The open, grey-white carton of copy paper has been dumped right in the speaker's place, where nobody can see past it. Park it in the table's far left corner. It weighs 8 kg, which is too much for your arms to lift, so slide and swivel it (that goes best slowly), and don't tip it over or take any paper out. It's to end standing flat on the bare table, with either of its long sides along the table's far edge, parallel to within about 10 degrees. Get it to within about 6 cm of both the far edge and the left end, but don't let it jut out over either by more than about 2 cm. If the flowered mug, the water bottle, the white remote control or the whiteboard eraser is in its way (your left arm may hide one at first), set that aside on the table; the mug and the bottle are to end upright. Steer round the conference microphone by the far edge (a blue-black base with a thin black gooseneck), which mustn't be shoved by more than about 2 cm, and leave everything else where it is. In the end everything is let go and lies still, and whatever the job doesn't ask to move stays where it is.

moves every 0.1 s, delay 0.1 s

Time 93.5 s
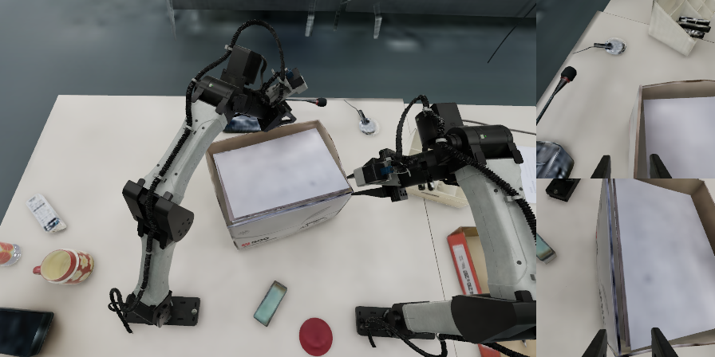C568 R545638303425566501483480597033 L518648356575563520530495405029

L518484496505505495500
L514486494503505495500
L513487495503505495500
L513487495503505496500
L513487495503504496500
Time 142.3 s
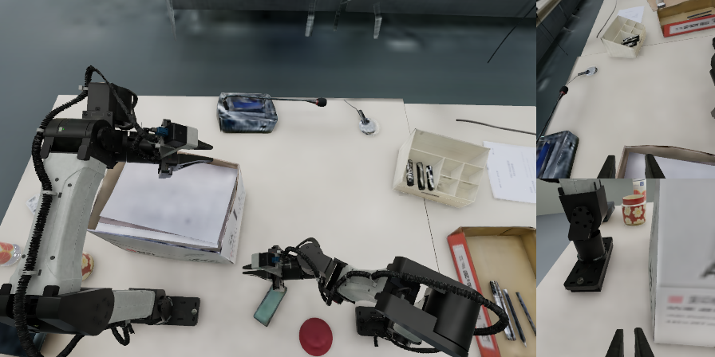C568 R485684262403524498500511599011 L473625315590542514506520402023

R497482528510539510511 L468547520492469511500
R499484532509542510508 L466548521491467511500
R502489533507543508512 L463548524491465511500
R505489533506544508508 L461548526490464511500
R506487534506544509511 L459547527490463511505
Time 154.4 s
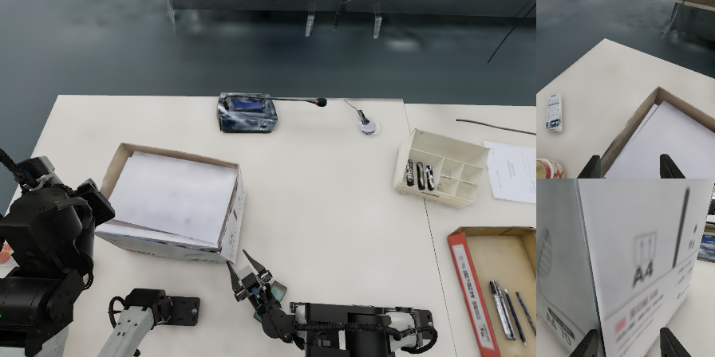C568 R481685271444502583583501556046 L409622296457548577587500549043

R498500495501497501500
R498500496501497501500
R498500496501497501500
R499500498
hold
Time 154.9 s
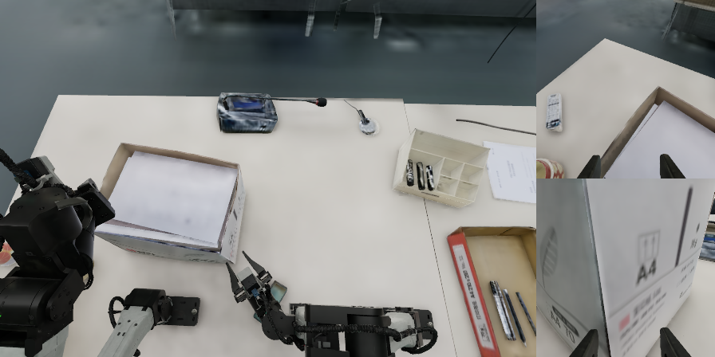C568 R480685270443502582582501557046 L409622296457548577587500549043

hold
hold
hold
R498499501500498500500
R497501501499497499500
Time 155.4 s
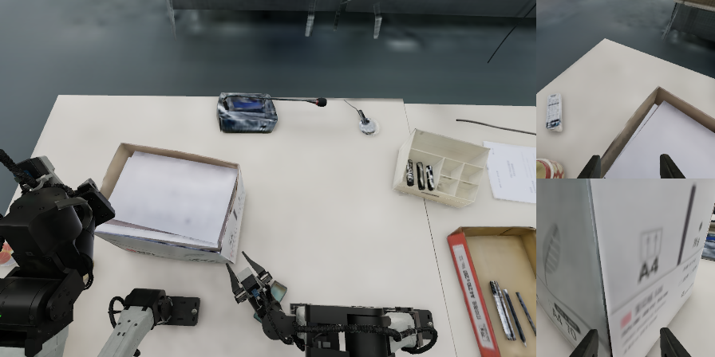C568 R480685270442502581581501558046 L409622296457548577587500549043

R496502501499495499500
R495503501499494498500
R495504503499494497500
R495504503498495496500
R495504503498495496500
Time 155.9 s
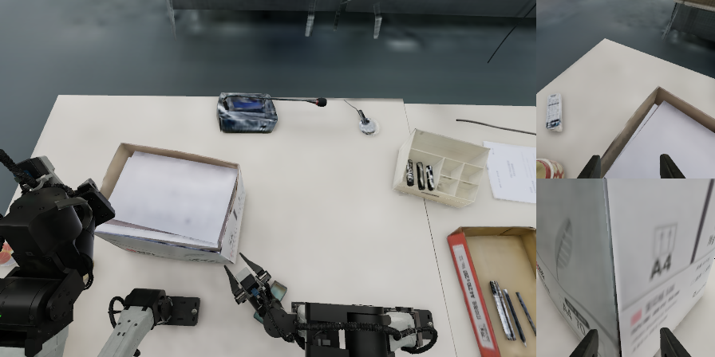C568 R478686269436503577577501564046 L409622296457548577587500549043

R495505502498495495500
R495505505499497494500
R494504508499498494500
R493504509500500494500
R492504510500500494500
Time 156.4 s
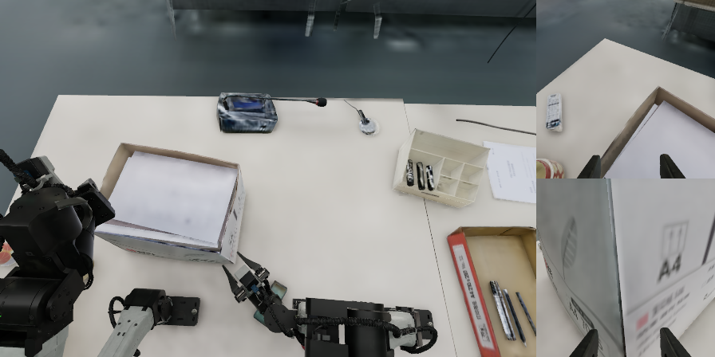C568 R477687270432504573573503568046 L409622296457548577587500549043

R490504509500501494500
R489505509500501494500
R490506509500501493500
R492509509500501492500
R493511508500501492500
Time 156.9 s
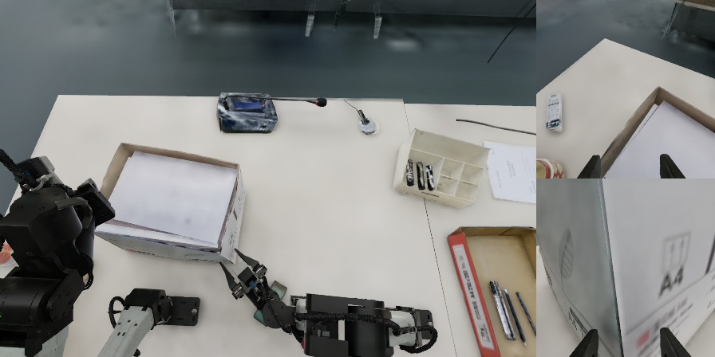C568 R475685272432502573573504568046 L409622296457548577587500549043

R492510507500501492500
R492511507500501492500
R492512507500501492500
R493512507500501491500
R493512507499501492500
R493512507499501492500
R493512507500501491500
R493512507500501491500
R493512507499501492500
R493512507499501492500
R493512507500501491500
R490507505500499493500
R488503501500496495500
R487501501500495496500
R485499501500495497500
R484499502500495497500
R483499503500494497500
R482499504500494497500
R481498504500494497500
R481499505500494497500
R481499505500494497500
R481499505500494497500
R481499505500494497500
R481499505500494497500
R481499506500494497500
R481499506500494497500
R481499506500494497500
R481499506500494498500
R481499506500494498500
R481499506500494498500
R481499506500494498500
R481499507500493498500
R481499507500493498500
R481499507500493498500
R481499507500493498500
R481499507500493498500
R481499507500493498500
R480498508500493498500
R480498508500493498500
R479497509500492499500
R478497509500492499500
R478496509500492499500
R476496510500491499500
R475496511500491499500
R474495511500491500500
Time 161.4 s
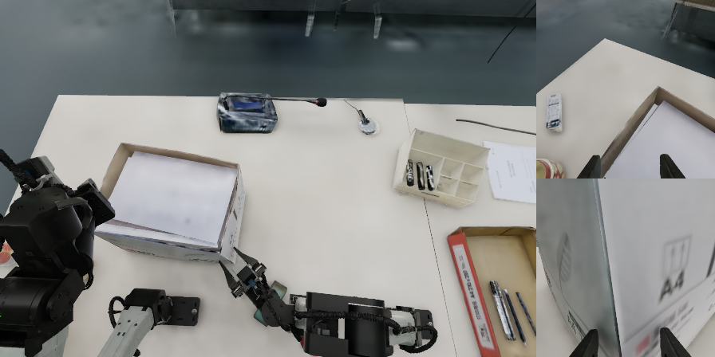C568 R475685272431502573573505569046 L409622296457548577587499549043

R473496512500492499500
R473495512500492499500
R472495512500492499500
R472495513500493499500
R471495513501493499500
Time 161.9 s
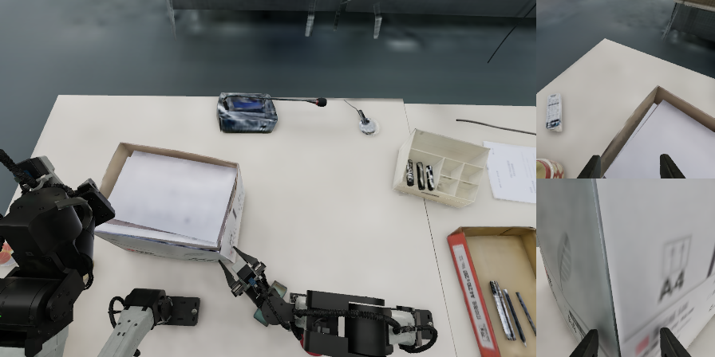C568 R475685273431502572572505569046 L409622296457548577587499549043

R470495513501493499500
R470495514501493499500
R470495513500493499500
R470495513500492499500
R470495512500492499500
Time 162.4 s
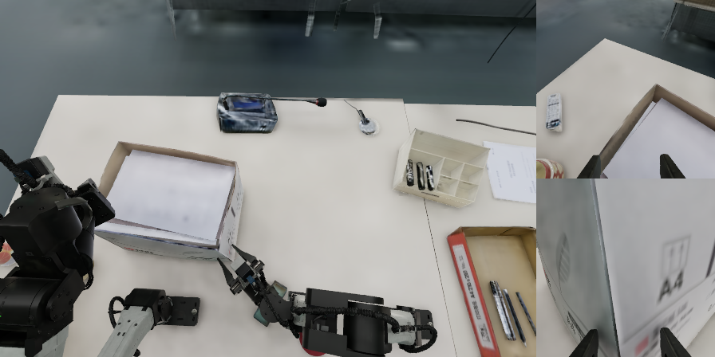C568 R474685274431502572572505569046 L409622296457548577587499549043

R470495513500493499500
R470495513500493499500
R469495513501493499500
R470495513501493499500
R469495514501493499500
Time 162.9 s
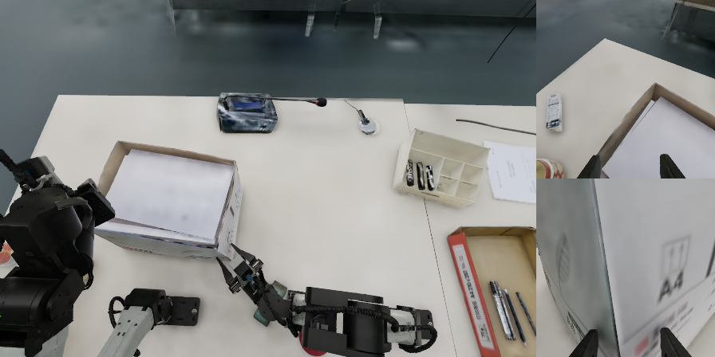C568 R473685275431502572572505569046 L409622296457548577587499549043

R469495513501493499500
R469495515500493499500
R468496515500493499500
R468496514500493498500
R470496513500492498500
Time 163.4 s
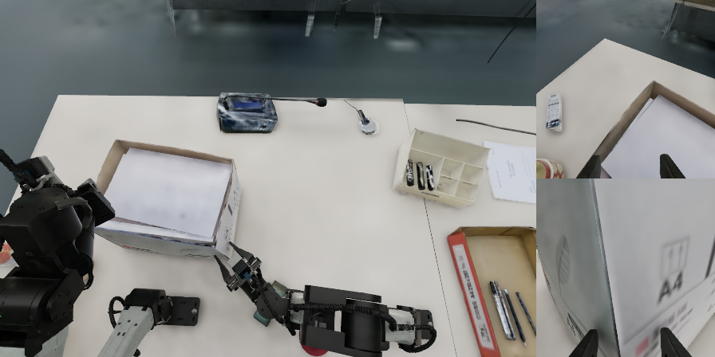C568 R472684276431501572572506569047 L409622296457548577587499549043

R469496516500493498500
R468497515500493497500
R468497515500493497500
R469497513501492497500
R470497512501492498500
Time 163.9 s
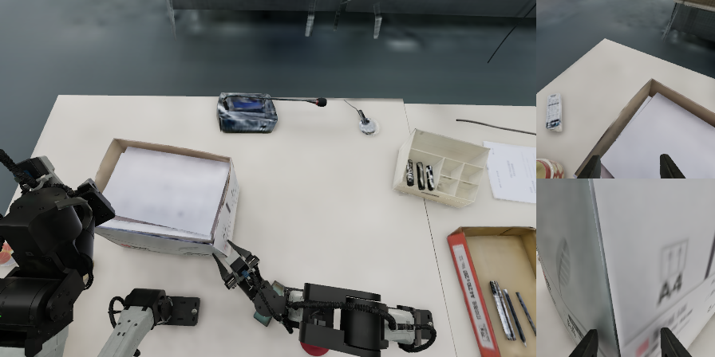C568 R470684277431501572572506569047 L409622296457548577587499549043

R471498512501493498500
R471497512501493498500
R471497513500493498500
R471497512500492497500
R471497513500492497500
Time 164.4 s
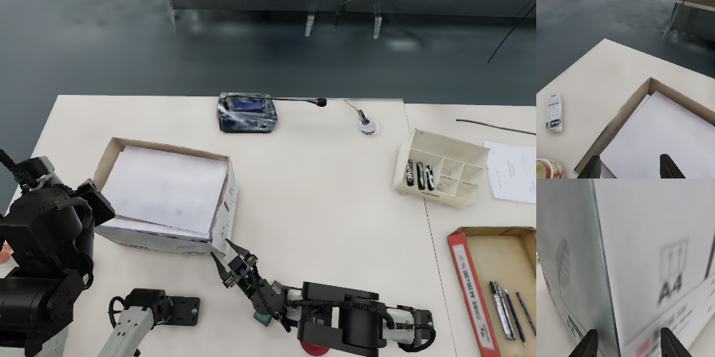C568 R469684278431500573572506569047 L409622296457548577587499549043

R470497513500492497500
R470497513500492497500
R470497514500493497500
R470497513500493498500
R471497513501493498500
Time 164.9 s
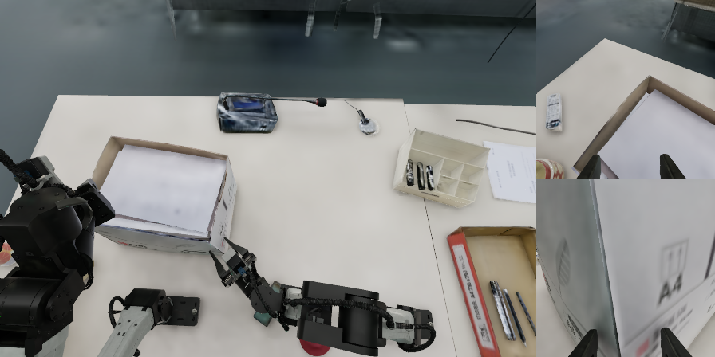C568 R468684279431501572572506569047 L409622296457548577587499549043

R471497514501493498500
R471497513500493498500
R471497513500492497500
R472497514500492497500
R471497514500492497500
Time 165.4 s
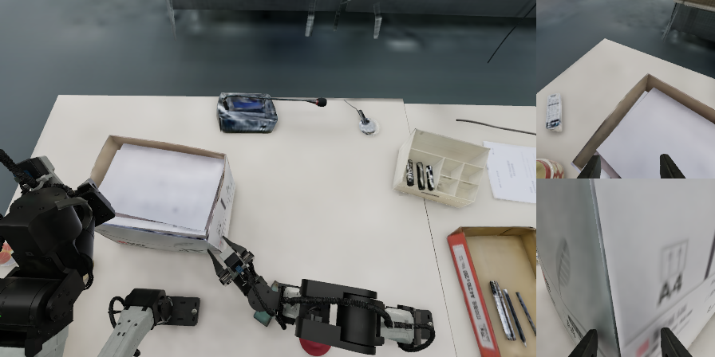C568 R467684280431500573573506569047 L409622296457548577587499549043

R471497514500493497500
R471497514500493497500
R471497514500493497500
R472497514500493497500
R472497514501493498500
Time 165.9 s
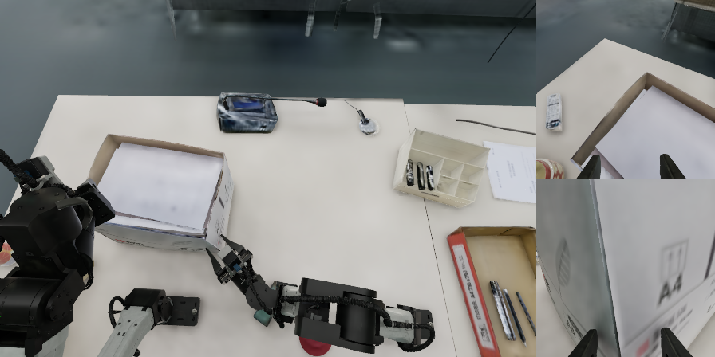C568 R466684280431501573573506569047 L409622296457548577587499549043

R472497514501493498500
R473497514500493498500
R474497513500492497500
R475498512500492497500
R475498512500492497500
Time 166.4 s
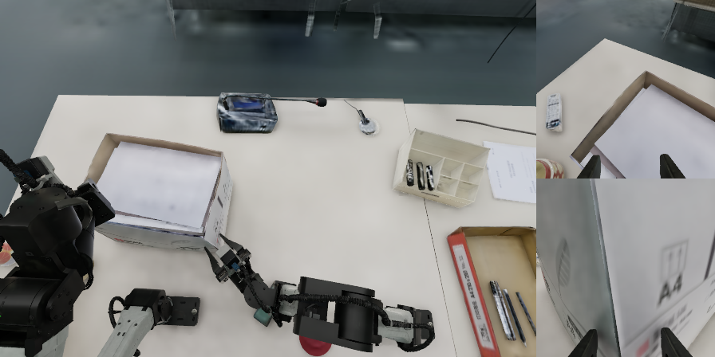C568 R465684281431500573573506569047 L409622296457548577587499549043

R500500500500500500500
hold
R501500501
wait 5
R494503502500498499500
R488505504500495498500
R487503503500494498500
R486501503500494498500
R486501503500493497500
R485501503500493497500
R485501503500493497500
R485501503500493497500
R485501504500493497500
R485501504500493497500
R485501504500493497500
R485501504500493497500
R485501504500493497500
R485502505500493497500
R485501505500493497500
R485501505500493497500
R485502505500493497500
R485502505500493497500
R485502505500493497500
R485502506500493497500
R485502506500492497500
R485502506500492497500
R485502506500492497500
R485502506500492497500
R485502506500492497500
R485502507500492497500
R485502507500492497500
R484501507500492497500
R483501508500491497500
R482500509500491497500
R481500510500491497500
R479499510500491496500
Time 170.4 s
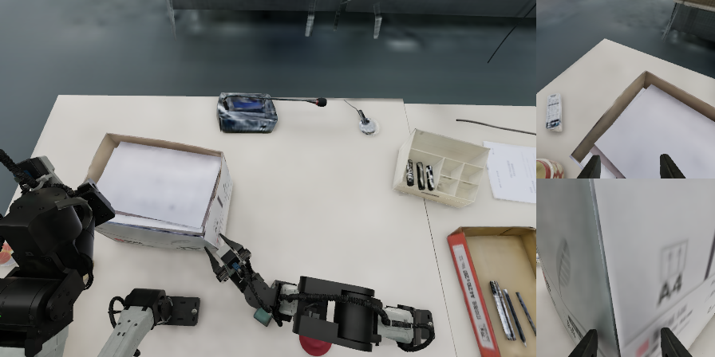C568 R465684281431500572572506569047 L409622296457548577587499549043

R478499511500491496500
R478499511500491496500
R477499512500491496500
R476499512500492496500
R476499512500492496500
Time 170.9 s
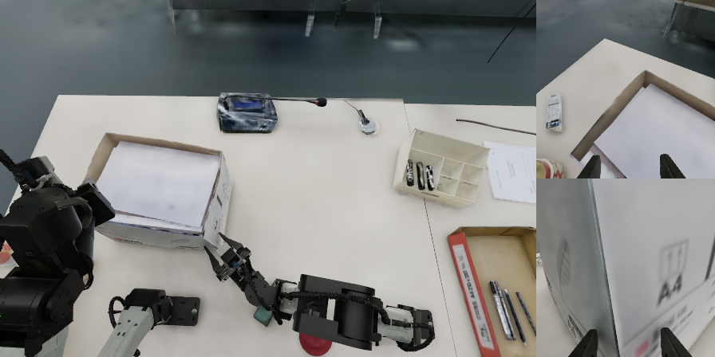C568 R465684282430500571571506570047 L409622296457548577587499549043

R475499512500493496500
R474499513500493496500
R473499514500493496500
R473499514500493496500
R472499514500493496500
R472499514500493497500
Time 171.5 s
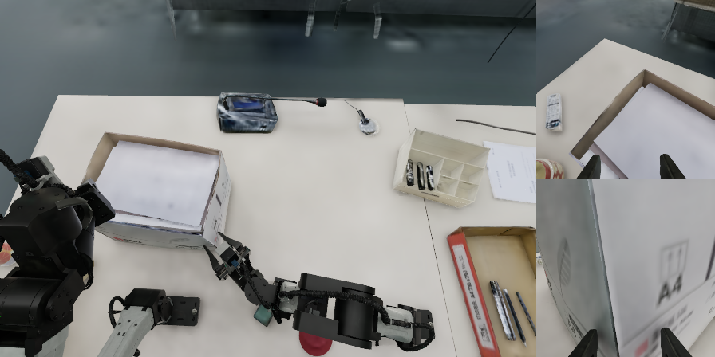C568 R464684282429500571571505571047 L409622296457548577587499549043

R472499514500493497500
R472499514500493497500
R473499514500494497500
R471499516500494496500
R471500516500494496500
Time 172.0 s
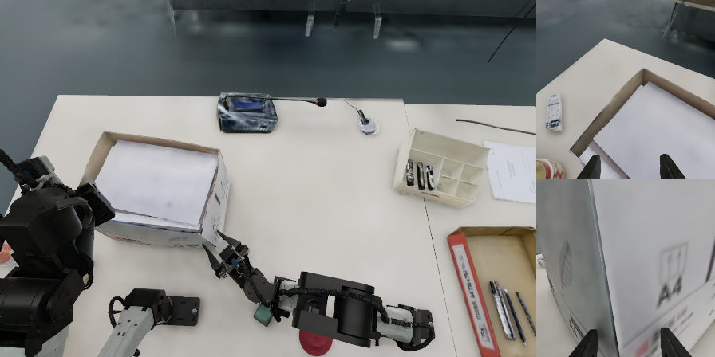C568 R463684283429499570570506571046 L409622296457548577587499549043

R471501515500494496500
R472500514500494496500
R473501513500494496500
R474501513500494496500
R474501513500494496500
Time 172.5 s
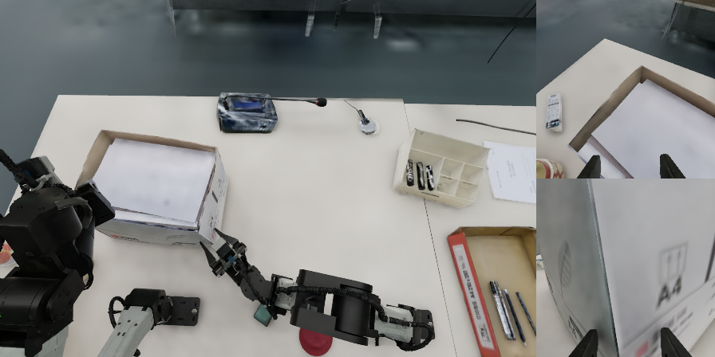C568 R462684285429499570570506571047 L409622296457548577587499549043

R474501513500494495500
R473501514500494495500
R473501514500494495500
R473501514500494496500
R473500514500494496500
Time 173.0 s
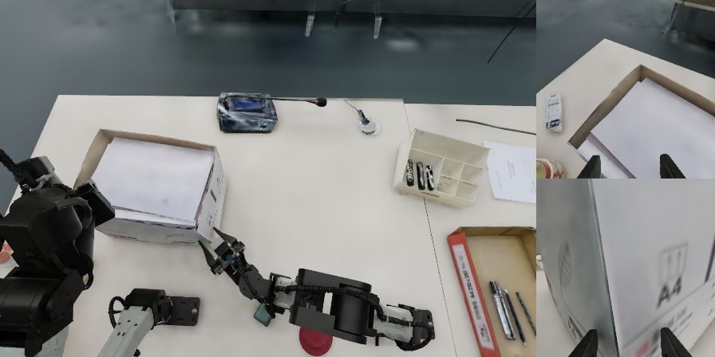C568 R461684285429499571570506571047 L409622296457548577587499549043

R473501516500494495500
R472501515500494495500
R473501514500494495500
R474501514500494495500
R473502515499494495500
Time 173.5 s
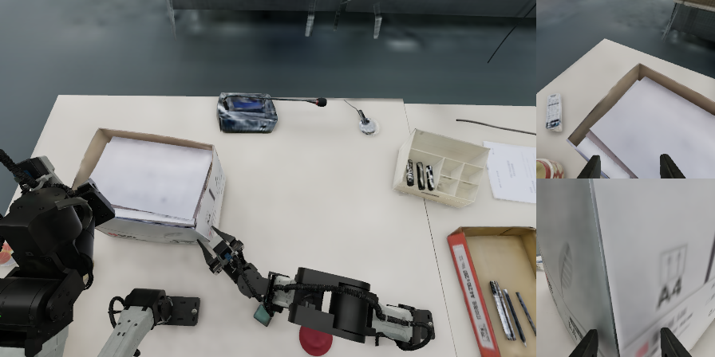C568 R460683286429498570570506571047 L409622296457548577587499549043

R473502515499494495500
R473502514499494495500
R474502513500494495500
R474502513500494496500
R474502513500494496500
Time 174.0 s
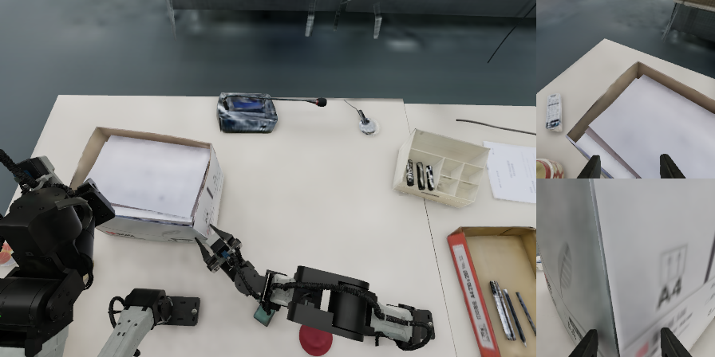C568 R458683287429499571571505571047 L409622296457548577587499549043

R475502513499494496500
R475502513499494495500
R475502513499494495500
R474502514499494495500
R474502514499494495500
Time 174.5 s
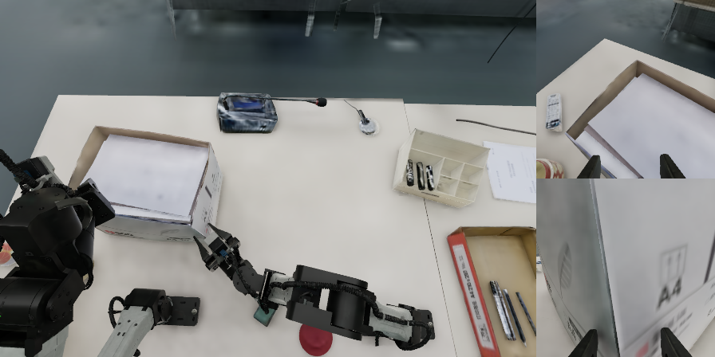C568 R457683288429499571571505571047 L409622296457548577587499549043

R474502514499494495500
R475502514500494495500
R475502514500494495500
R475502514500494495500
R475502514499494495500
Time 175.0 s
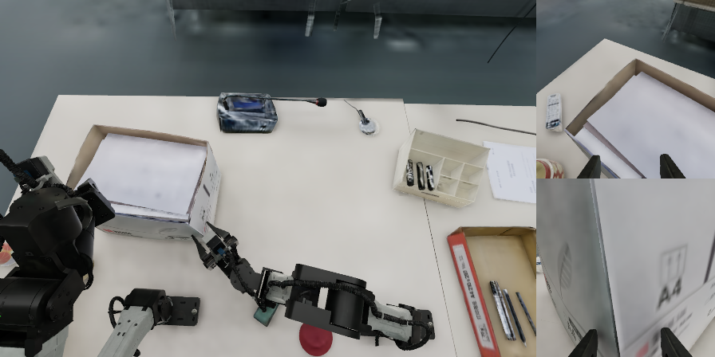C568 R456683289430499571571505570047 L409622296457548577587499549043

R475502514499494495500
R476502514499494495500
R476502513499494496500
R477502512499494496500
R478502512499494496500
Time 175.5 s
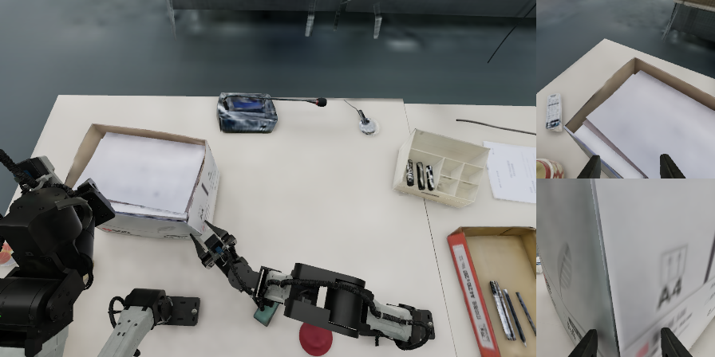C568 R455683290430499571571505570047 L409622296457548577587499549043

R479502512499494496500
R500500500500500500500
hold
R501501500
R500501501
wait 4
R495503501500498499500
R489506501500496498500
R487504501500495497500
R486501500500494497500
R485501501500494496500
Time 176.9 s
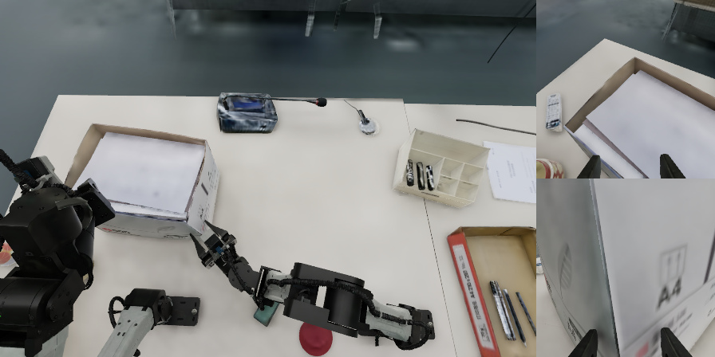C568 R455683290429498571571506571047 L409622296457548577587499549043

R485501501499494496500
R485501502499494496500
R485501502500493496500
R485501502500493496500
R484501502499493496500
R485501502499493496500
R485501503500493496500
R485501503500493496500
R485501503499493496500
R485501503499493496500
R485501503500493496500
R485502504500493496500
R485502504499493496500
R485502504499493496500
R485502504499493496500
R485502504499493496500
R485502505499493496500
R485502505499493496500
R485502505499493496500
R485502505500493495500
R485502505499493496500
R485502506499492495500
R484501506499492495500
R484501506499492495500
R483501507499491495500
R482500507499491495500
R481499508499491495500
R480499509499491495500
R478499509499491495500
R477499510499491495500
R477499510499491495500
R476499511499491495500
R475499512499491495500
R474499512499491495500
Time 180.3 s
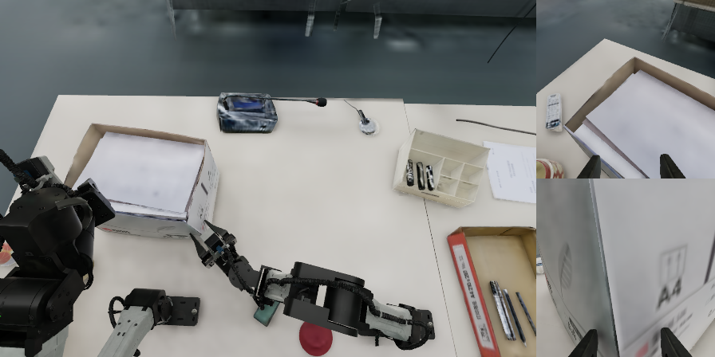C568 R454683290429498570570506571047 L409622296457548577587499549043

R474499512499492495500
R474499511500492495500
R474499511500493495500
R475499511500493495500
R475499511500493496500
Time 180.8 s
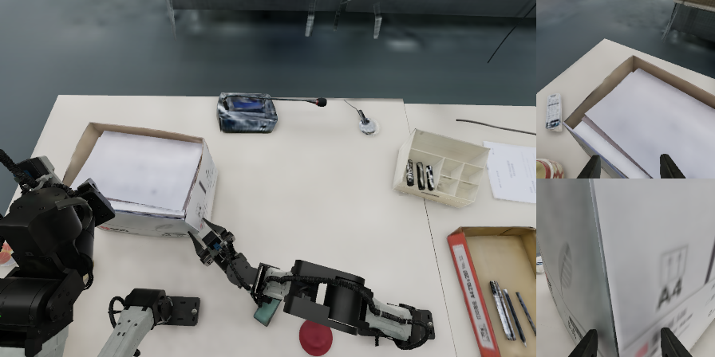C568 R453683291428499570569505572047 L409622296457548577587499549043

R475499511500493496500
R475499511500493496500
R475499511499493496500
R475499511499493496500
R475499511499493496500
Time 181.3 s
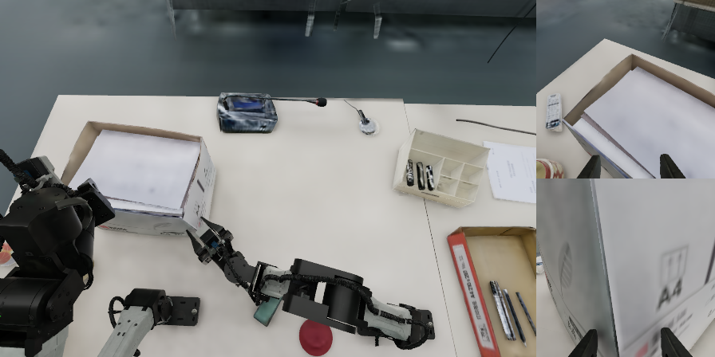C568 R452683292428499570569505572047 L409622296457548577587499549043

R475499511499493496500
R476499511500493496500
R476500511500493496500
R476499510500493496500
R476500511499493496500
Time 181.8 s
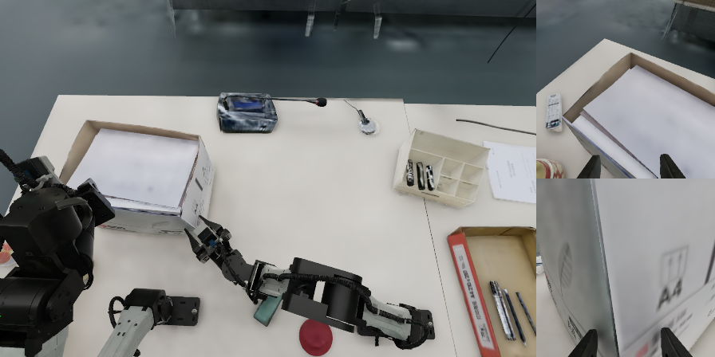C568 R450683293428499570570505572047 L409622296457548577587499549043

R476499511499493496500
R476500511499493496500
R476500511499493496500
R476500511499493496500
R476500511499493496500
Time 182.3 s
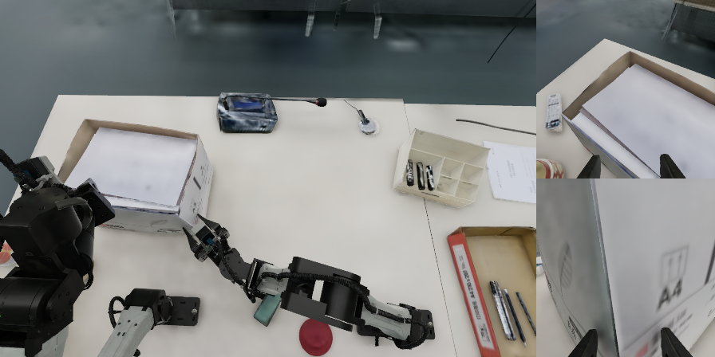C568 R449683294428500570570505572047 L409622296457548577587499549043

R476500511499493496500
R477500511500493496500
R477500511500493496500
R477500511499493496500
R477500511499493496500
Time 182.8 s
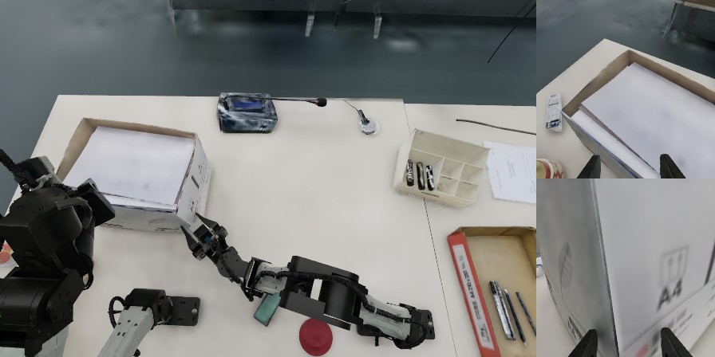C568 R448683295428499570570505572047 L409622296457548577587499549043

R477500511499493496500
R477500511499493496500
R475501514499493495500
R475501513499494495500
R476501512499494495500
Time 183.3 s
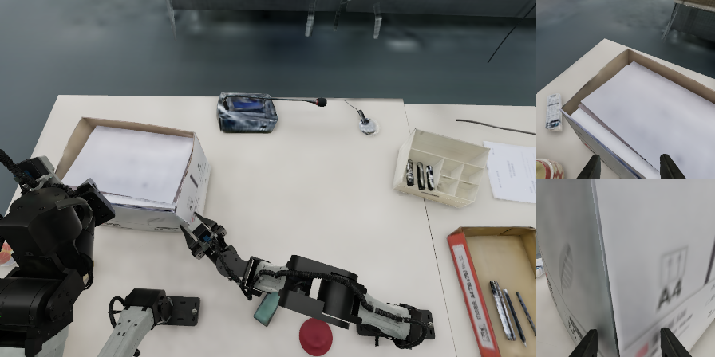C568 R447683296428499569569505572046 L409622296457548577587499549043

R473501514499493494500
R475501514499495494500
R470500516499494494500
R469497516499495495500
R474499514499495495500
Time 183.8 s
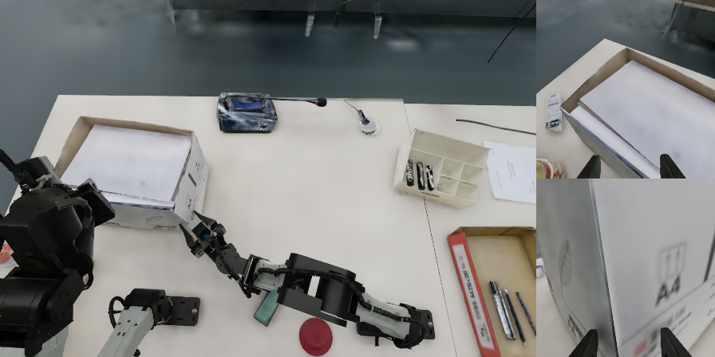C568 R446684297427499568568505573047 L409622296457548577587499549043

R472497514499496495500
R478498510499495495500
R480498509499495496500
R480498509499495496500
R479498510499495496500
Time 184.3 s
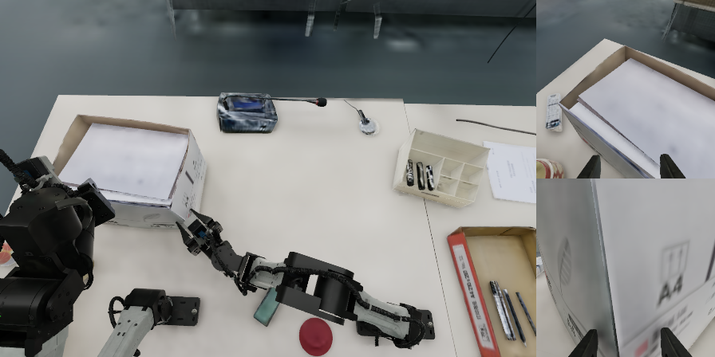C568 R444684298428500569569504572047 L409622296457548577587499549043

R478498510499495496500
R479498510499495496500
R481498509499495496500
R482498508499495497500
R483498508499495497500
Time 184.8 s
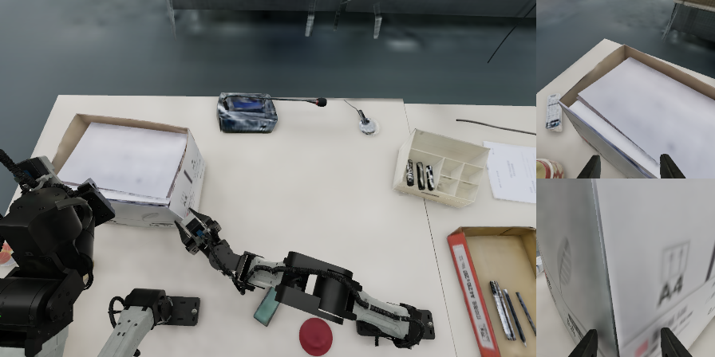C568 R443684299428500569569504572047 L409622296457548577587499549043

R500500500500500500500
hold
R501500500
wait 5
R494503499500498499500
R488506497500496498500
R486504496500495498500
R485501496500494498500
R483501497500494497500
R482500497500494497500
R482500498500493497500
R481500499500493497500
R481500499500493497500
R481500499500493497500
R482501499500493497500
R481501499500493497500
R482501500500493497500
R482501500500493497500
R482501500500493497500
R482501500500493497500
R482501500500493497500
R482501501500493497500
R482501501500493497500
R482501501500493497500
R482501501500493497500
R482501501500492497500
R483501502500492497500
R483501502500492497500
R483501502500492497500
R483501502500492497500
R482501502500492497500
R482501503500492497500
R481500503500491497500
R481500503500491497500
R482499502500491497500
R481498502500491496500
R480498503500490496500
R478498503500490496500
R478498504500490496500
R477498505500490496500
R476498505500490496500
R475498506500490496500
R474498506500490496500
R474498506500490497500
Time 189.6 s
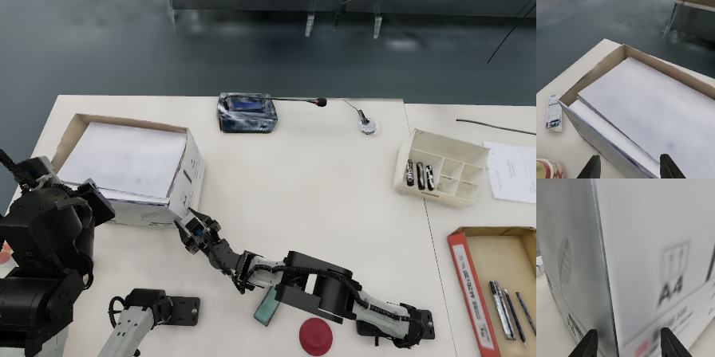C568 R442684299427500569569504573047 L409622296457548577587499549043

R474498507500490497500
R474498507500491497500
R474498506500491496500
R474498507499490496500
R474497507499492496500
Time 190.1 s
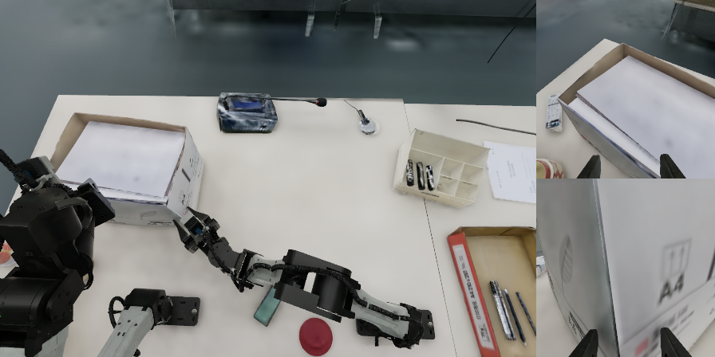C568 R441684300427500568568504573046 L409622296457548577587499549043

R475497506500491497500
R476498505500491497500
R476498505500491497500
R476498504500491497500
R476498504500491497500
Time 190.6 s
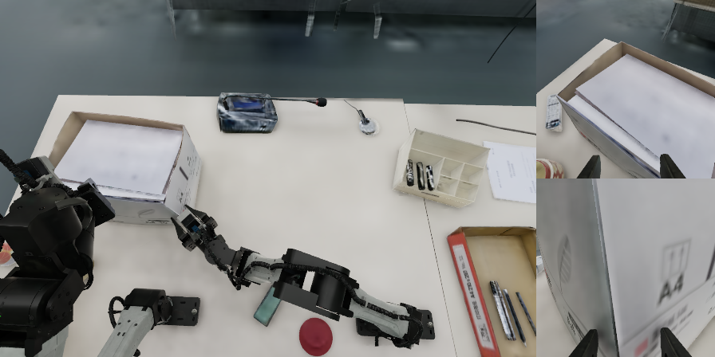C568 R440684301427501568568504573047 L409622296457548577587499549043

R477498504500491497500
R477498504500491497500
R477498504500491497500
R476498505500491497500
R476498504500491497500
